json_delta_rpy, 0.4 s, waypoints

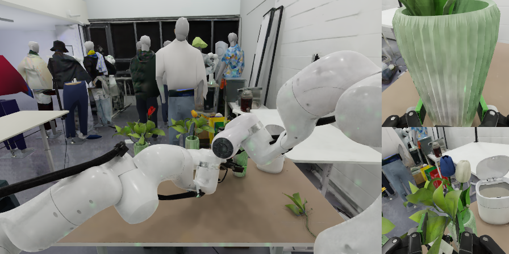R 610 -224 252, 93 -30 -21, -36 -89 -27, 45. L 670 -273 52, 42 -84 -35, -89 -45 0, 72. Camera -304 -32 606, 94 1 -33, 1 -100 -1

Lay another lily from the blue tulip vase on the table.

{"right": {"position": {"x": -0.9, "y": 0.7, "z": 0.1}, "rotation": {"roll": -0.1, "pitch": -0.1, "yaw": 0.2}, "grip": 0.00}, "left": {"rotation": {"roll": -0.1, "pitch": 0.1, "yaw": -0.2}, "grip": 0.39}}
